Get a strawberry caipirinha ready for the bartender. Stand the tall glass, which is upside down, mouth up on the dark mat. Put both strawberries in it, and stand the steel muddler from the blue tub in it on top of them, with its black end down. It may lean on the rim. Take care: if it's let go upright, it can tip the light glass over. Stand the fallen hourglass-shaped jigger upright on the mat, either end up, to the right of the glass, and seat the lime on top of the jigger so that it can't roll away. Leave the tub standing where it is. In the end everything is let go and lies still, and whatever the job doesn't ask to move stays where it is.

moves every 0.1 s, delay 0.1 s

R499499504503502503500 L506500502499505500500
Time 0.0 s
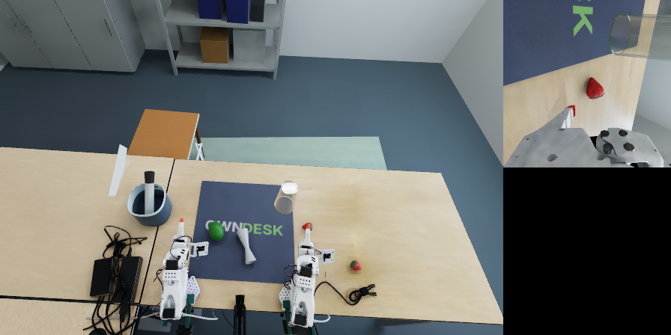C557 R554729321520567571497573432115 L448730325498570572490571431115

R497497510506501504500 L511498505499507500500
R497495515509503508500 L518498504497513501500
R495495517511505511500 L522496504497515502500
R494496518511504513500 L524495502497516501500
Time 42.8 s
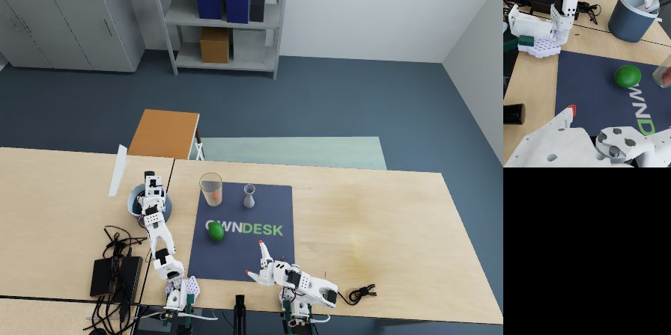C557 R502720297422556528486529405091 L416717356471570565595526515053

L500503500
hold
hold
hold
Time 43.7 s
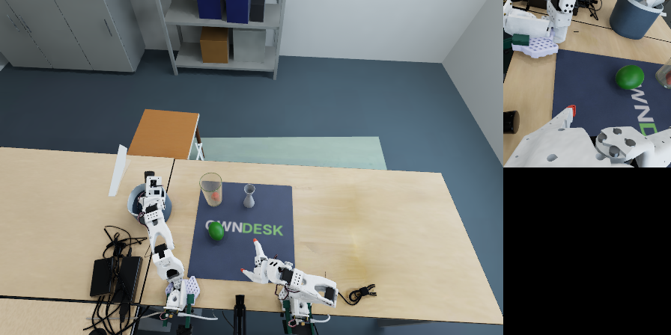C557 R497723300426561529486528405091 L414724360471572563596525515053

R484509518497505493500 L494506507501499500495
R484509519497505493500 L497504504500499500460
R483510520497505492500 L498503502500499500460
R482510523497506492500 L500502501500500500462
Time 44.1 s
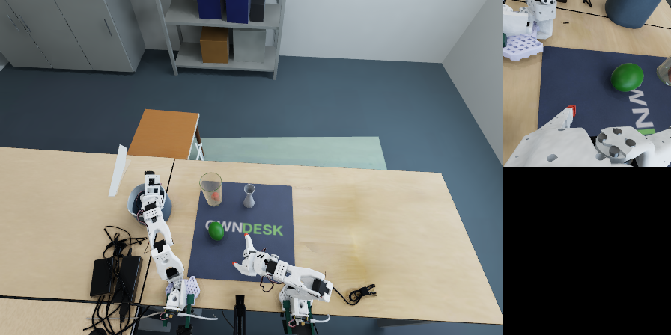C557 R488727308435570530483526405091 L411724362469571563595526517030

R482509525497506492500 L501502501500500500471
R482509526497506493500 L502489506502501501471
R483510526497506493500 L504477511503503502471
R487511524496506492500 L504473510503507507490
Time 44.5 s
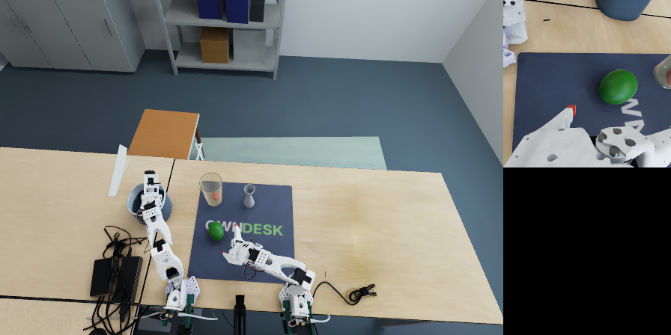C557 R481729316442575532479524405091 L411724363470573562595525517030

R488510524496505493500 L505473509503512512490
R488515522497504495500 L509476507502514514490
R488519519498504497500 L510478506502515514490
R490522516499503498500 L512478504503515514490
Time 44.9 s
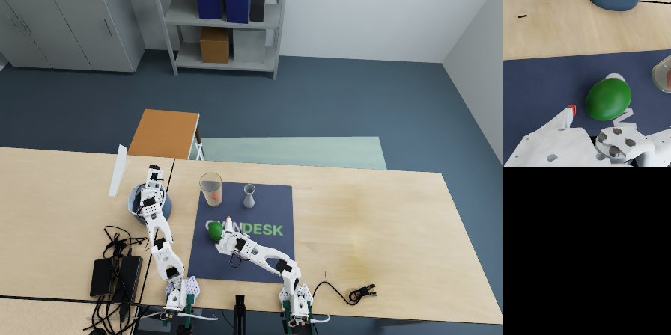C557 R474734324448579532477523406091 L413719365471571565591540497030

R492522516499503498500 L513475504504515514490
R496517514499503498496 L515477503504515514490
R498511512 L515480502503515514490
R500507508500502499460 L517480502504515514490
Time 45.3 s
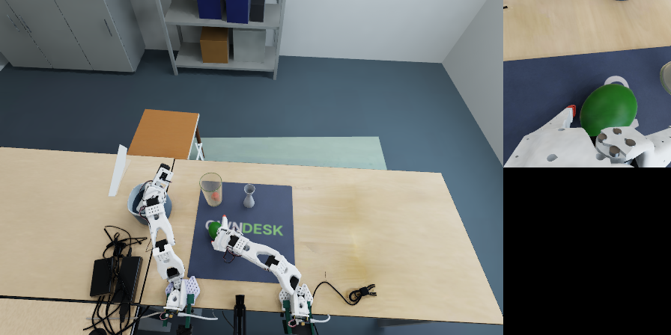C557 R471740328450580533475522406083 L419713366474565571578558475030

R502505505500502499460 L517481502504515514490
R503504504500502499460 L518481501504515514490
R503504503500501499460 L517481501504515514490
R504505503499501499460 L517481501504515514490
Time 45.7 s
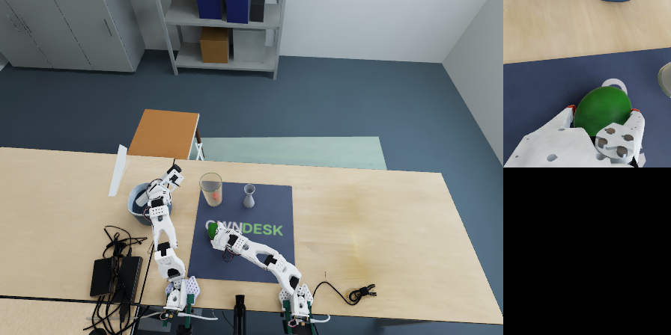C557 R470740328450580533474523406058 L425710366478562575561569461030

R503504504500502499460 L517481501505514514490
R501491504500501500460 L517480501506514514490
R501480504501501501490 L517481500505514514490
R504473511502505505490 L516481501506514515490
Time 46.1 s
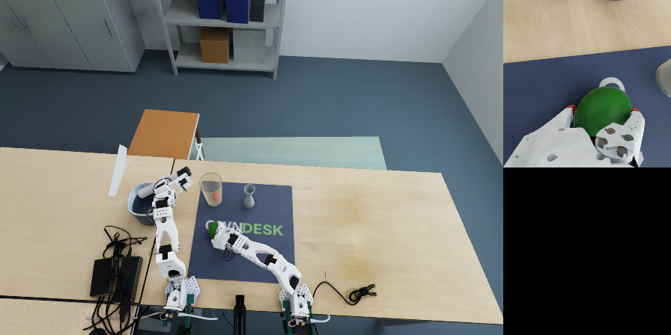C557 R471739329451581533474522406058 L431707367482558579537579450030

R508470519503509508490 L516480501507514515490
R514474525503513510490 L514480501507513515490
R516480527503515510490 L513480502507512514490
R511487518503510507490 L509483501506507509490
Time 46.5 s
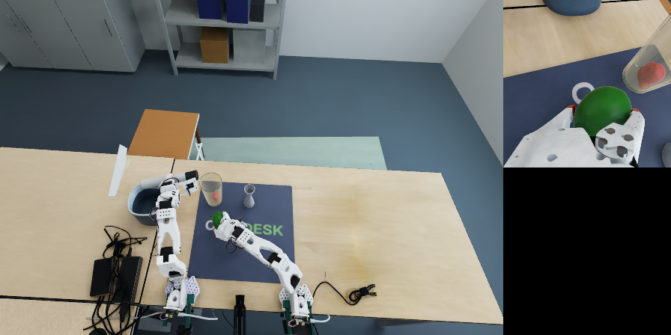C557 R476730339450574544455521413058 L436704368486554583510584447030

R511485516503509507490 L509481502507507509490
R515479522504512510490 L511479503508510513490
R512482519504509508490 L509481502508507509490
R509478513504507508490 L508483502507506508490
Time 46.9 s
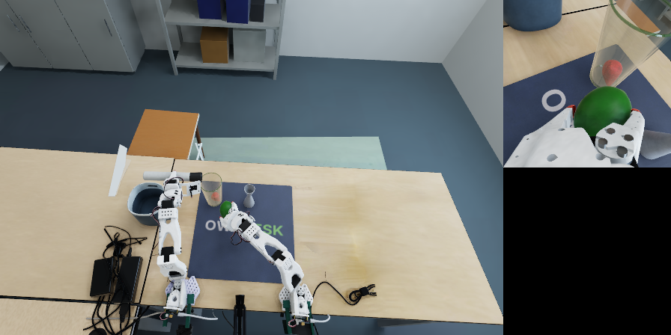C557 R481725346450568553442520421058 L439701369489549586493586450030

R509470515505509510490 L509482502507508511490
R510467516505509510490 L510482502508508510490
R510468515505508510490 L509483503508508511490
R513467516506509511490 L510482503508509513490
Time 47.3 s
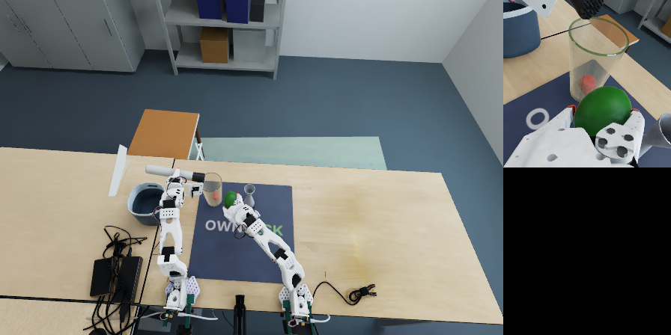C557 R485712353449556565429515431058 L442698370492544590472585456030

R511475512505508509490 L510483502507507509490
R516482513504509508490 L509482502508507510490
R523482518505512509490 L510482503509509514490
R519486514505509507490 L509483502508506510490
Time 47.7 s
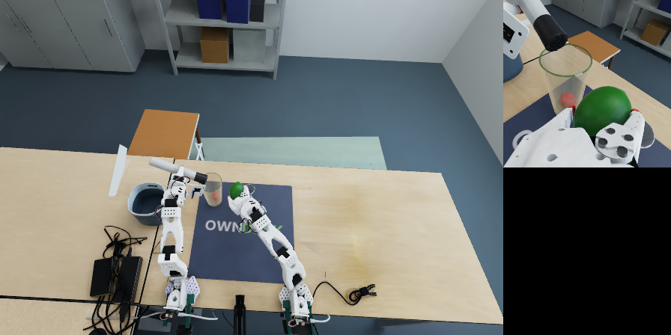C557 R492706360453548574419510442058 L445695372495538592454581464030

R518488512505508507490 L510483502508506510490
R525491517505511508490 L512481502509508514490
R519494512504508505490 L509484501508506509490
R505502502502502502490 L509484500509505509490
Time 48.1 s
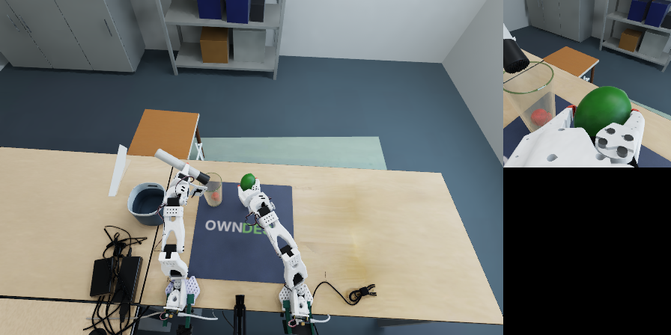C557 R500704366459541581412506452058 L448692373498533594441575472030

R500508499 L512482501510508514490
R500506499 L515482500510509516490
R499498499 L515482500511508516490
R499494499 L516481498511509515490
